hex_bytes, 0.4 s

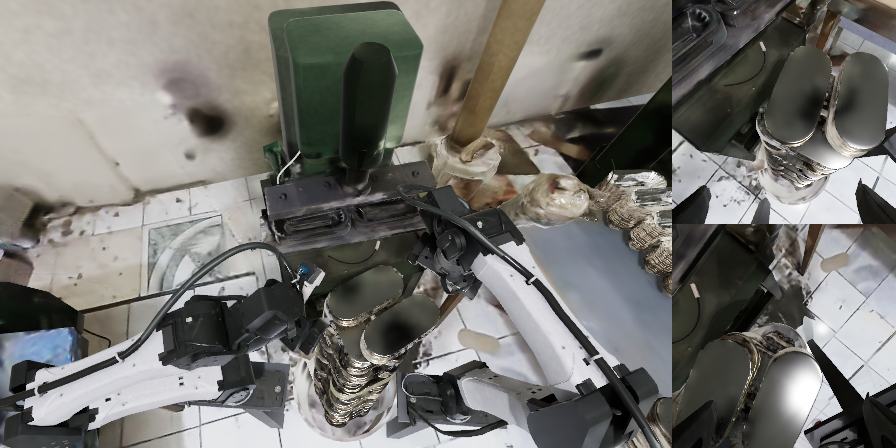R 231 646 328, 17 95 27, 81 2 -58, 92. L -37 654 252, 51 69 51, 75 -7 -66, 92. Camera 842, 2 83 56, 100 -2 0

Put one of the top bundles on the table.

7888369437737AC93F0006FA99394E70A8D18F1000
